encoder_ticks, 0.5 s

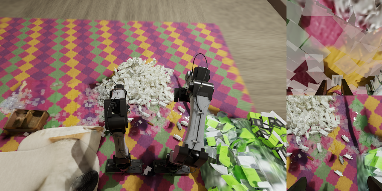R joints -13 78 98 -84 -6 -10, 277 -178 305, 46 0 -89, -2 -100 -1, 92. L joints 7 108 67 -51 0 -39, 316 173 14, -4 0 -100, 72 -69 -3, 23. Camera -187 47 986, 57 -1 -82, 1 -100 2
1899,2930,3167,1092,1977,1932,92,2127,3277,2815,1463,2046,1600,23

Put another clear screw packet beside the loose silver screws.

1899,2930,3167,1092,1977,1932,92,2127,3279,2810,1477,2051,1598,13
